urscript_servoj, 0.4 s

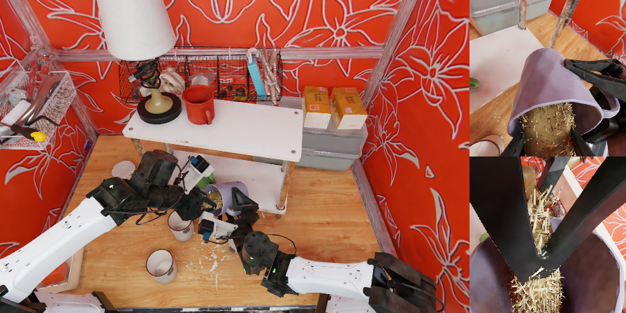R joints 65 72 28 47 44 -63, 255 -37 246, 94 35 4, 14 -46 88, 78. L joints -42 76 76 -44 20 -3, 240 17 266, 27 -71 -65, -78 -55 28, 41. Camera -126 -55 882, 64 0 -76, -1 -100 -1
servoj([1.1272, 1.2577, 0.4874, 0.8173, 0.7727, -1.0965]) # right
rq_move(43) # right
servoj([-0.7326, 1.3339, 1.3301, -0.7607, 0.3502, -0.0450]) # left
rq_move(144) # left

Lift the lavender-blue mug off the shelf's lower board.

servoj([1.1306, 1.2599, 0.4858, 0.8145, 0.7734, -1.0935]) # right
rq_move(72) # right
servoj([-0.7308, 1.3244, 1.3272, -0.7862, 0.2884, 0.0029]) # left
rq_move(170) # left
